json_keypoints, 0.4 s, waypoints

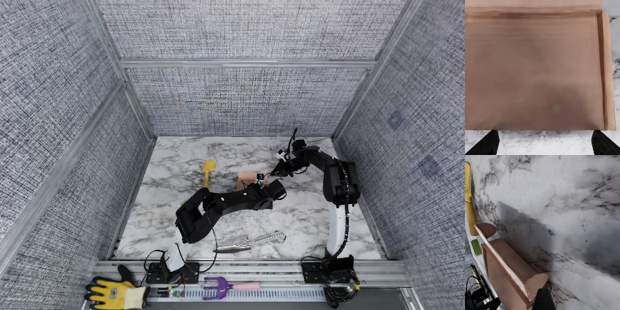R 436 -137 45, 2 74 -68, 4 -68 -74, 0. L 291 -46 47, 49 -4 -87, -10 -100 0, 78. Camera -124 72 881, 64 0 -77, 0 -100 0
{"right": {"points": [433.5, -225.4, 125.9, 435.8, -130.2, 52.2, 436.5, -143.7, 37.5]}, "left": {"points": [233.1, -40.6, 151.4, 286.6, -94.7, 46.5, 296.2, 3.0, 46.9]}}

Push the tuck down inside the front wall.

{"right": {"points": [445.7, -216.4, 151.2, 425.5, -121.5, 79.8, 427.7, -134.5, 64.8]}, "left": {"points": [229.0, -38.9, 141.1, 279.7, -91.4, 33.9, 289.8, 6.4, 35.8]}}
